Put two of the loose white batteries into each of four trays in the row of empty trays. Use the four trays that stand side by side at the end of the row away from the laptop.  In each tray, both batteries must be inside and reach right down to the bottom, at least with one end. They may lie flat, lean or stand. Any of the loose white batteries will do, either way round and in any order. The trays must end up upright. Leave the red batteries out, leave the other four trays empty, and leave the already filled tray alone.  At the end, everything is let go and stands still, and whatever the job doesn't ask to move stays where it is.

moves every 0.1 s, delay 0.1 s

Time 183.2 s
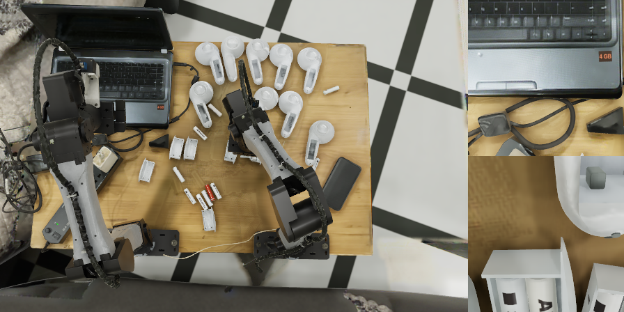C578 R508810322500600500599500488017 L427743330499587549600503497093

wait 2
R501489497
R502479495499500499500
R494470489502496499500
R485465485506492499500
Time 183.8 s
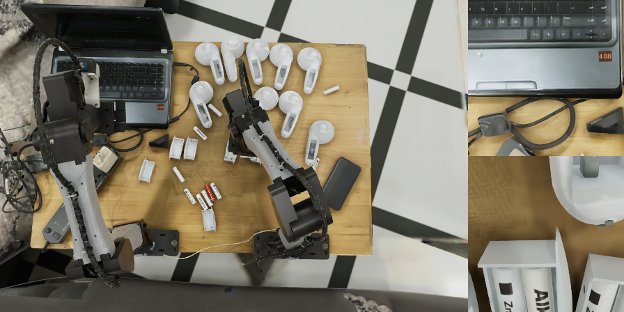C578 R508808321500600499599499488017 L427743330499587549600503497093

R472471473511486501500
R463479466513482501500
R461489461514481501500
R460494461514481501500
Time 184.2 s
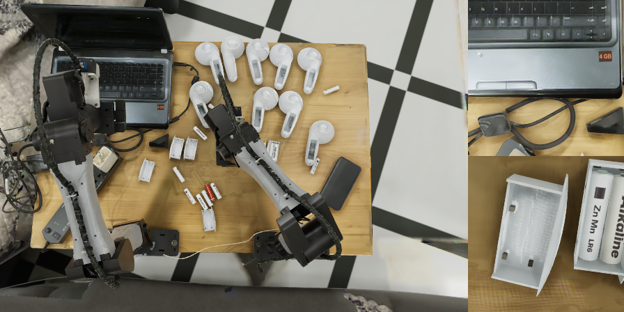C578 R498799312496600508600503506017 L427743330499587549600503497093

R459497463515481502500
R457497464517481503500
R456498463517481504500
R455497463517480504500
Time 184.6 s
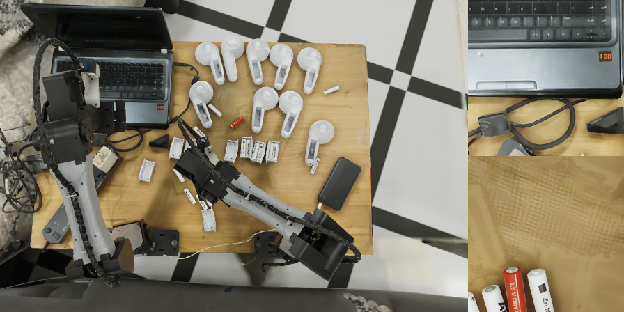C578 R484799296491598518594503535017 L427743330499587549600503497093

R462500472514484505500
R469502480511488505500
R482510495508495503500
R490516504505499501500
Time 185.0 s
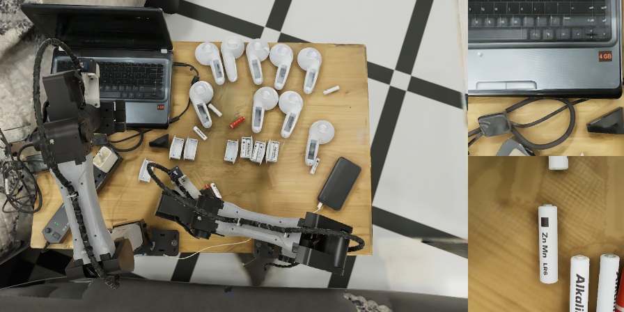C578 R472798283481595525584502555017 L427743330499587549600503497093

R498517506503501499500
R501514506503502499500
R501508505503502500500
R501505504503501500500
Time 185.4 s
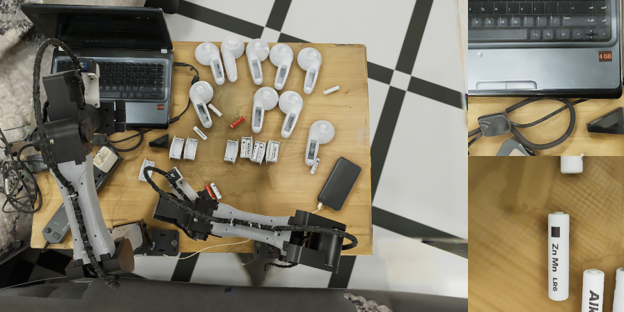C578 R471803283482595525583501555017 L427743330499587549600503497093

R500504504503501500500
R501503504503501500500
R501504504503501499500
R502504504503501499500
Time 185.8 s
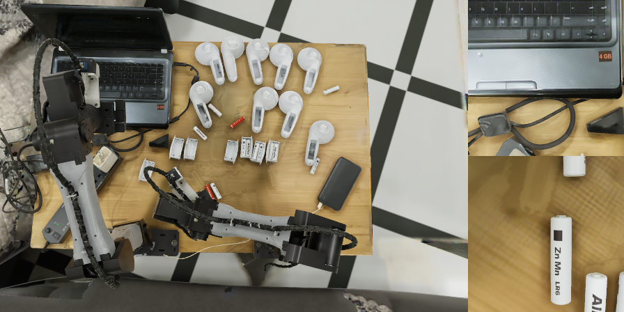C578 R471803284481595526583501555017 L427743330499587549600503497093

R502503503
R501501502
hold
hold
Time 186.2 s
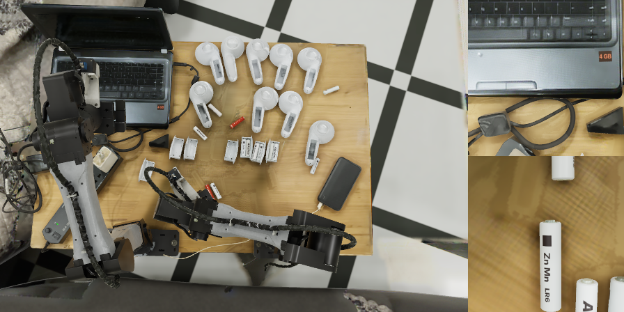C578 R471804285483594528584499555017 L427743330499587549600503497093

hold
hold
hold
R499508503
R498515505499499500500
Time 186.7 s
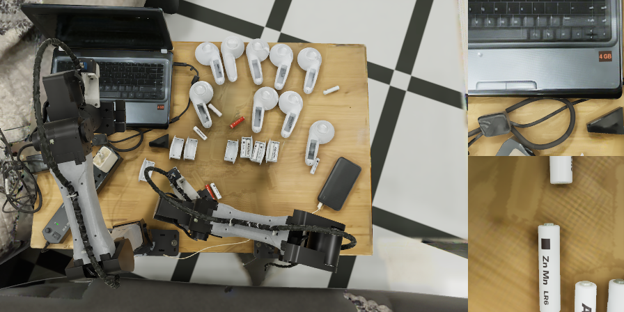C578 R471804285482594528584499554017 L427743330499587549600503497093

R497520505
R497517505
R494512503499497502500
R493509503499497503500
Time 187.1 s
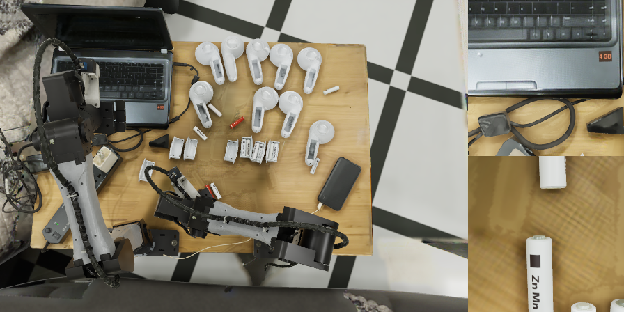C578 R471809286484595528584498554017 L427743330499587549600503497093

R494509502499498502500
R495510501498498501500
R496509500498498501500
R497508500
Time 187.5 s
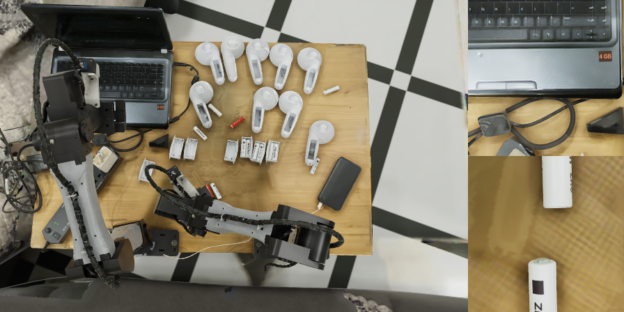C578 R470812288483594529584498554017 L427743330499587549600503497093

R497507500
R497505499
R498504498
R498503497498498500500
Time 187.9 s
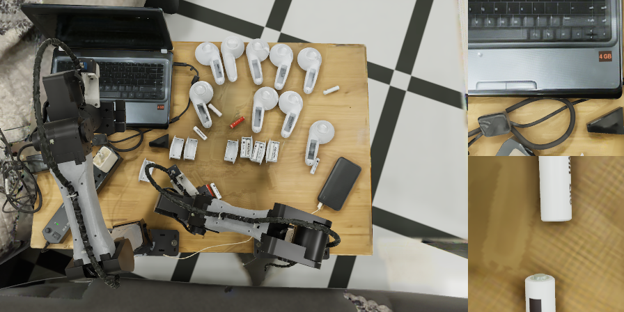C578 R470813289483594530584499554017 L427743330499587549600503497093

R499503497498498500500
R499503497498498500500
R499502497498498500500
R500502497
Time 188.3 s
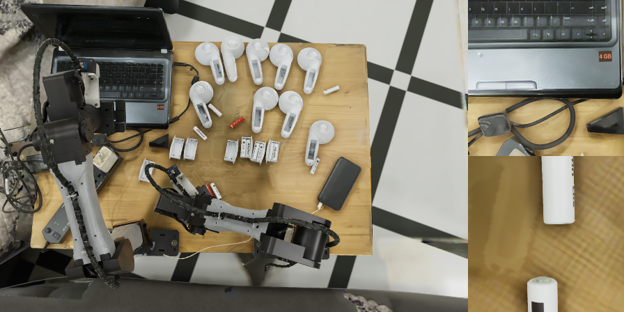C578 R469814289482594529584499554017 L427743330499587549600503497093

R500501497
R500501498
hold
hold
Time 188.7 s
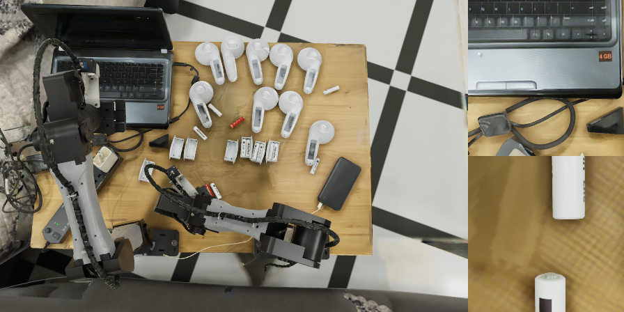C578 R469814288482594528583500555017 L427743330499587549600503497093

hold
hold
R501500500500500500495
R501500500500500500495
hold
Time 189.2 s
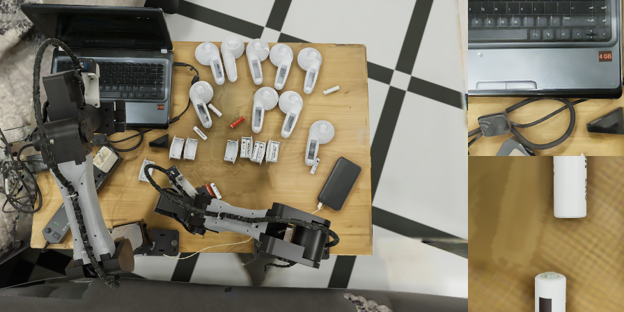C578 R469814288482594528583500555015 L427743330499587549600503497093

hold
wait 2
R500499500500500500494
R500499501500500500494
hold
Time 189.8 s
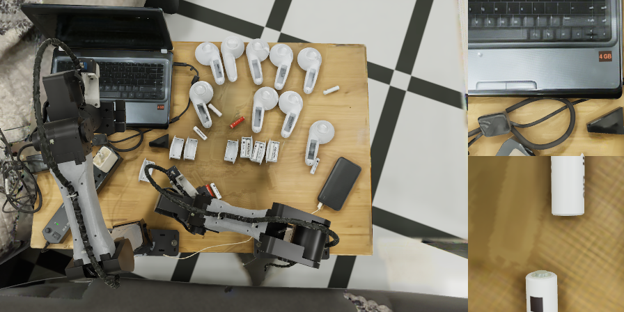C578 R470814288482595527583500555011 L427743330499587549600503497093

hold
hold
R499491499500500500505
R499483498
R500475495
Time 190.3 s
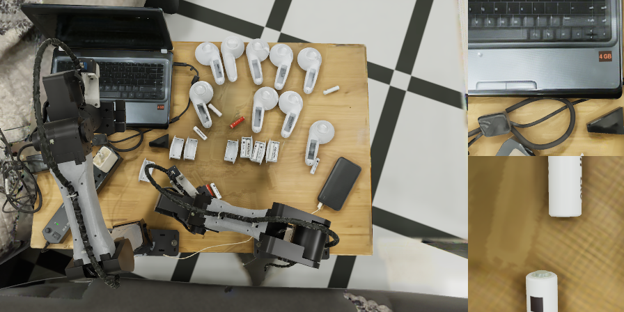C578 R470814288483595527583499555011 L427743330499587549600503497093

R498467493499500500500
R506463500496506500500
R514463507493513500500
R529472519487523498500
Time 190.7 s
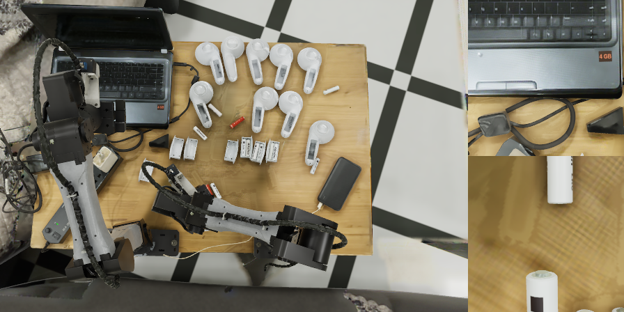C578 R470806288484595526584499554011 L427743330499587549600503497093

R539481527483531496500
R542489531482534495500
R541494530481534496500
R539497531482533496500
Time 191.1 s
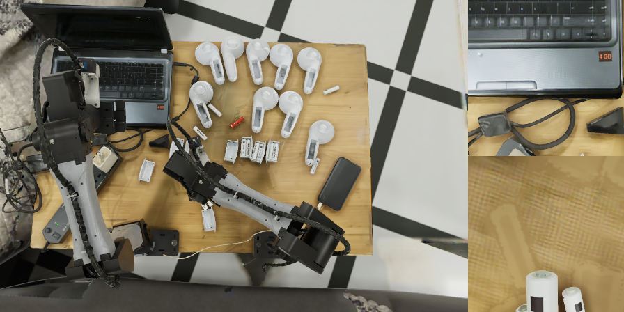C578 R482800300493598516597503524011 L427743330499587549600503497093

R538498533483534497500
R528499531487527499500
R520502527491521500500
R509508517495511501500
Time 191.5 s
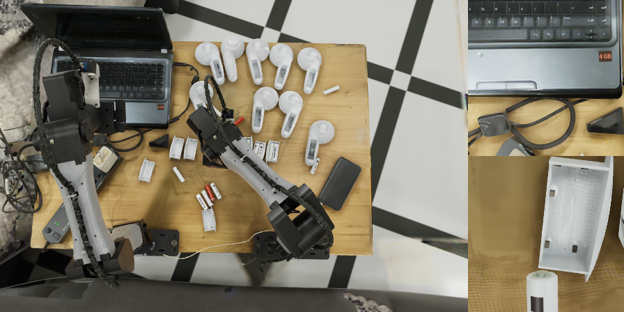C578 R494800314500600504599501489011 L427743330499587549600503497093

R501513511498505501500
R498512506499502500500
R499512503499501500500
R500509500
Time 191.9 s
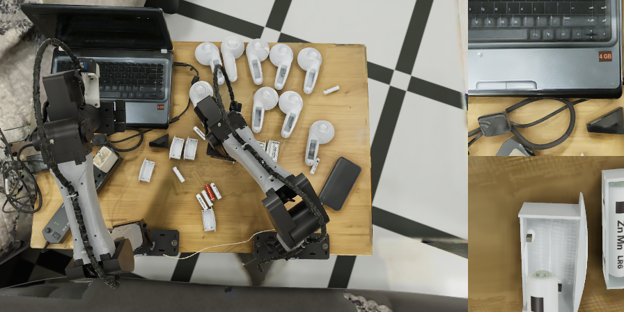C578 R495803318500600501598500482011 L427743330499587549600503497093

R500507498
R500505499
R500504499
R501504498
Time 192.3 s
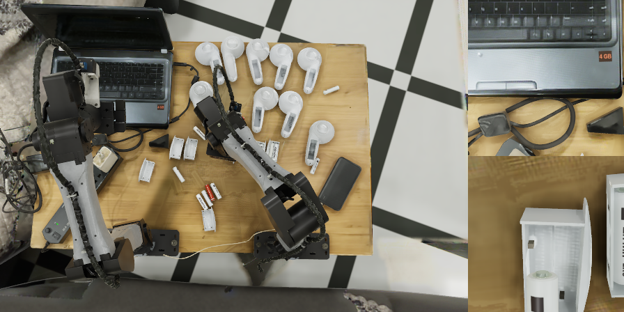C578 R495804318500600501598501482011 L427743330499587549600503497093

R501504498
R501504498
R500502499
hold
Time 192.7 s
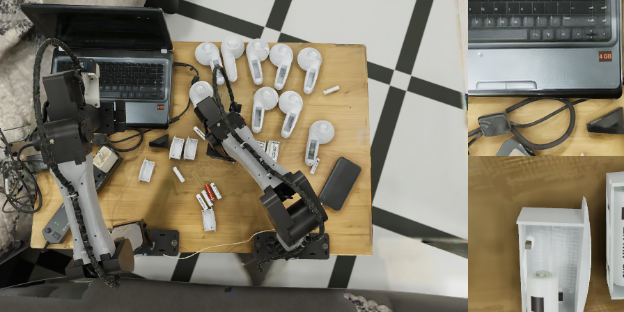C578 R495805317500600500598500482011 L427743330499587549600503497093

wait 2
R500504501500501500500
R500508502500502500500
R500508502
R501508504
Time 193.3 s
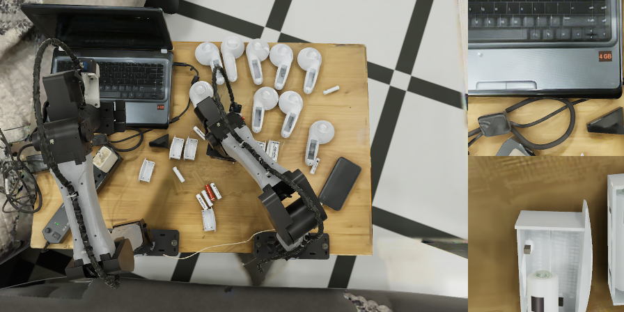C578 R495806317500600500598500482011 L427743330499587549600503497093

R500507505
R500507506
R500506504
R500505504
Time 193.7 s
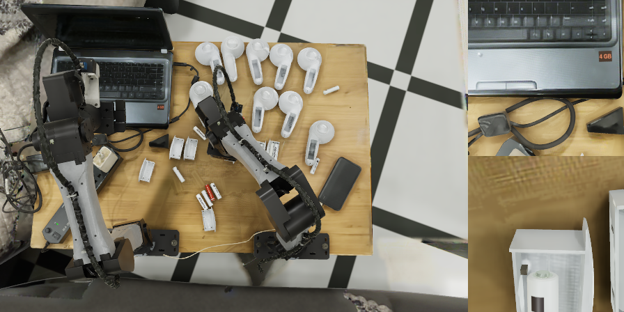C578 R495808319500600499598500480011 L427743330499587549600503497093

R500505504
R500504503
R500503502
hold
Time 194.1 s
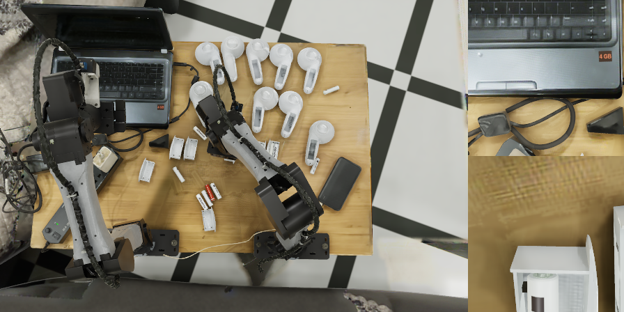C578 R495810320500600500598500480011 L427743330499587549600503497093

hold
hold
hold
hold
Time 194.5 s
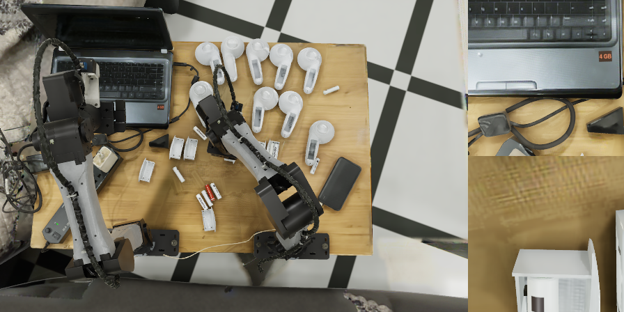C578 R495810320500600500598500480011 L427743330499587549600503497093

R500500500500499500514
R500500500500500500506
hold
hold
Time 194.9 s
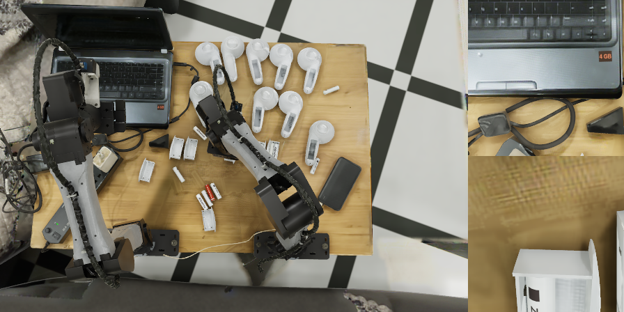C578 R495810320500600500598500481019 L427743330499587549600503497093

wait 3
R500488500
R501476500500499500500
R491467497505492500500
R481460496510485500500
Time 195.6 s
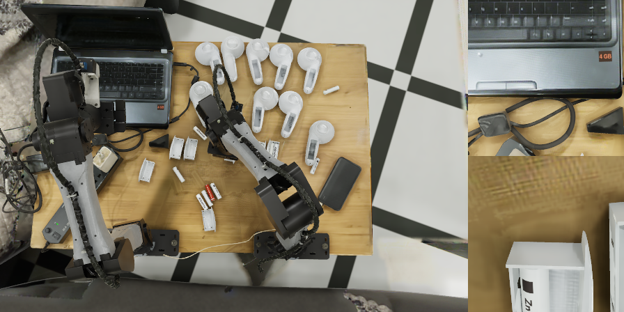C578 R496809319501600499598499481017 L427743330499587549600503497093

R467465488515475502509
R456472483519468503509
R452480480520465503506
R452487480521464503500
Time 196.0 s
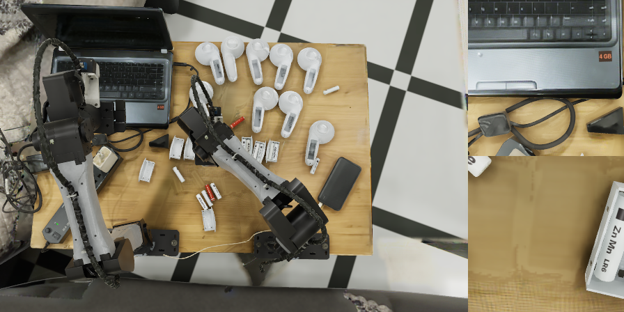C578 R485801313496600509600503506025 L427743330499587549600503497093

R451490479521464504500
R449489480522464505500
R456490485519471506500
R463491491516478506500
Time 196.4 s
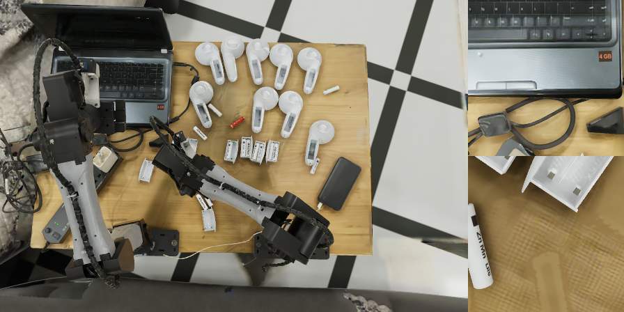C578 R471801301489597520589501545025 L427743330499587549600503497093

R477497501511488505500
R486503507508495504500
R493505509505499503500
R496506507504499501500
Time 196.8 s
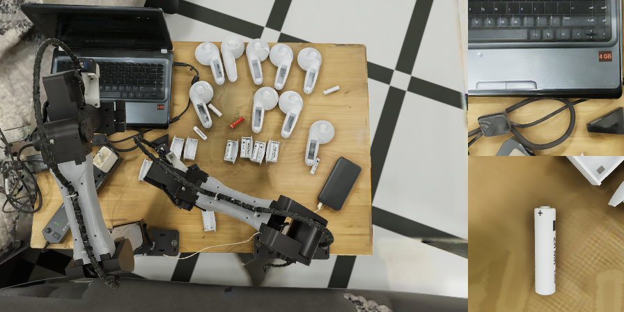C578 R465803299482595524583501556025 L427743330499587549600503497093

R496502506504500501500
R495499505504499501500
R496497505504500501500
R496497505504500501500
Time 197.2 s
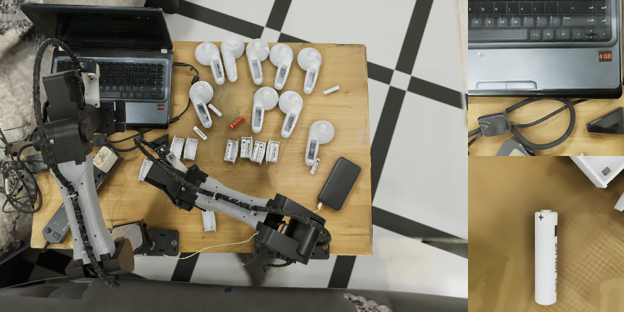C578 R465805299482595524582501557025 L427743330499587549600503497093

R497497505503500501500
R497497505503500501500
R498497505
R498497503
